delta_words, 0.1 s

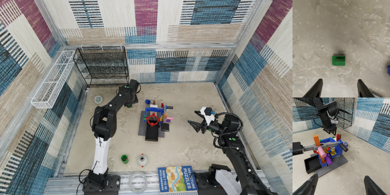R 250 691 399, -74 21 63, 65 1 76, 73. L -135 834 610, -13 92 38, 94 -1 35, 54. Camera 915, -2 79 62, 100 2 0

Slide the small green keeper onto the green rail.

R right 0 open 1 L left 1 down 7 away 1 tipnear 1 open 1
